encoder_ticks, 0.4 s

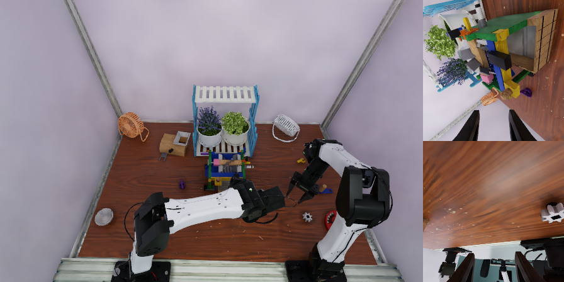R joints -6 106 75 -83 -20 27, 244 -270 88, -34 37 -86, -61 -78 -10, 47. L joints -71 109 95 -68 -55 32, 249 -17 197, 79 18 -58, -61 26 -75, 34. Camera -115 58 882, 64 0 -77, 0 -100 0
1980,3249,2901,1105,1819,2354,47,1237,3290,3134,1269,1427,2408,34

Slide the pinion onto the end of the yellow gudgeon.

1943,3092,2690,1258,2043,2092,53,1237,3290,3134,1269,1427,2408,34
